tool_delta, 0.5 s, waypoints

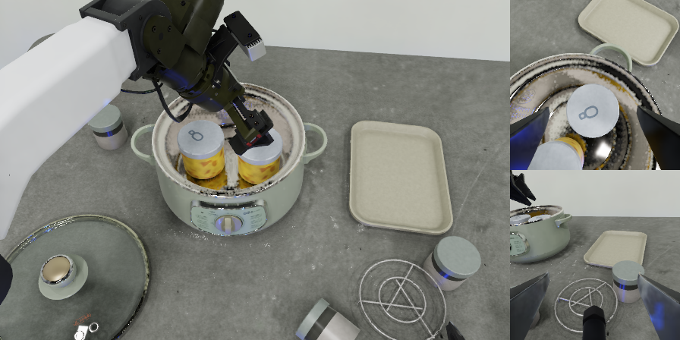R 261 465 132, -26 20 95, 96 12 24, 89. L -4 428 411, 52 82 25, 45 -1 -89, 87. Camera 605, 0 80 60, 100 0 0

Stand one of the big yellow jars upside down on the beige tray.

L477499557500500500501
